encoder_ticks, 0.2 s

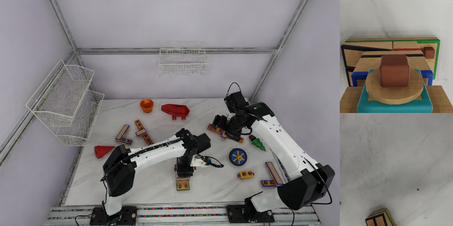R joints 19 84 88 -72 -5 47, 299 -185 234, 29 19 -94, -40 -87 -30, 87. L joints -62 109 94 -75 0 25, 168 -8 125, 0 1 -100, -100 -5 0, 63. Camera -127 62 878, 65 -1 -76, -2 -100 0
2264,3009,3045,1224,1994,2578,87,1348,3284,3114,1189,2046,2329,63

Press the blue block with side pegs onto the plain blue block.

2264,3009,3045,1224,1994,2578,87,1348,3284,3113,1190,2046,2329,22
